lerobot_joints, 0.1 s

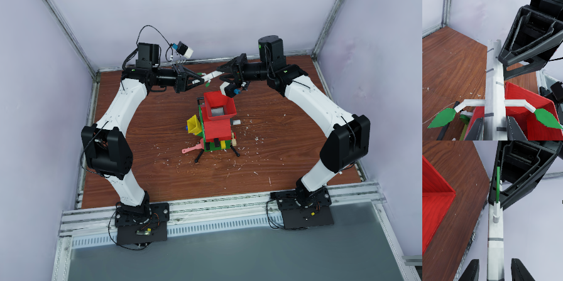R joints 23 91 84 -21 -39 -98, 379 -31 312, 39 84 -37, 33 25 91, 28. L joints -16 100 92 -35 61 15, 372 48 297, 10 -94 -33, -89 -23 39, 20. Camera -199 45 936, 46 -2 -89, -9 -100 -2
{"right_j1.pos": 22.6, "right_j2.pos": 90.8, "right_j3.pos": 84.1, "right_j4.pos": -21.3, "right_j5.pos": -39.0, "right_j6.pos": -97.5, "right_grip.pos": 32, "left_j1.pos": -16.1, "left_j2.pos": 100.5, "left_j3.pos": 92.4, "left_j4.pos": -35.4, "left_j5.pos": 60.9, "left_j6.pos": 15.0, "left_grip.pos": 22}

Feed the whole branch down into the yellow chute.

{"right_j1.pos": 23.3, "right_j2.pos": 91.8, "right_j3.pos": 84.7, "right_j4.pos": -20.7, "right_j5.pos": -36.3, "right_j6.pos": -96.5, "right_grip.pos": 32, "left_j1.pos": -16.1, "left_j2.pos": 100.5, "left_j3.pos": 92.4, "left_j4.pos": -35.4, "left_j5.pos": 60.9, "left_j6.pos": 15.0, "left_grip.pos": 0}
